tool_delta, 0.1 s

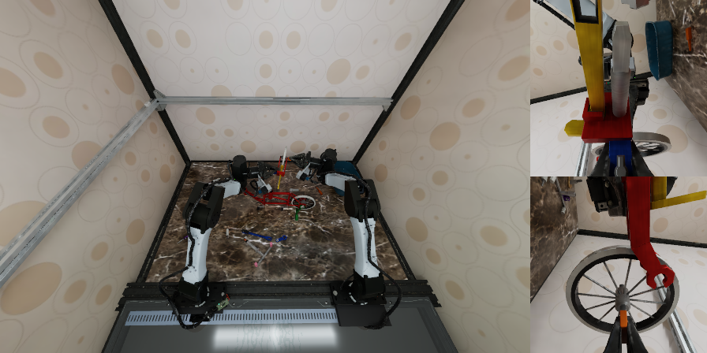R 143 582 616, -98 -6 21, 3 -99 -16, 6. L 62 582 534, 99 -1 15, -3 97 26, 13. Camera 793, 1 76 65, 100 -1 0

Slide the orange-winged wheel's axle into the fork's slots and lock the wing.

R510531499498500490494 L500500500500500500487
